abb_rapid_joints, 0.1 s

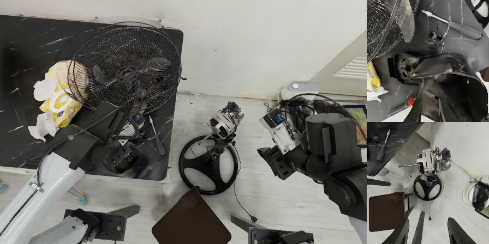R joints 20 73 81 -70 -9 -17, 262 -184 264, 39 32 -86, 64 -77 1, 50. L joints -23 78 68 -70 -8 18, 251 231 167, 23 6 -97, -62 -76 -19, 23. Camera 134 23 820, 30 3 -95, 9 -100 0
T_ROB_R: MoveAbsJ [20.3,72.6,81.0,-69.7,-9.3,-17.3], vmax, fine, tool0;
T_ROB_R: g_MoveTo 50.4;
T_ROB_L: MoveAbsJ [-22.9,78.0,68.4,-69.7,-8.3,18.3], vmax, fine, tool0;
T_ROB_L: g_MoveTo 23.4;

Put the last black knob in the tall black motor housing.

T_ROB_L: MoveAbsJ [-24.4,82.8,76.3,-73.5,-11.0,29.1], vmax, fine, tool0;
T_ROB_L: g_MoveTo 22.3;
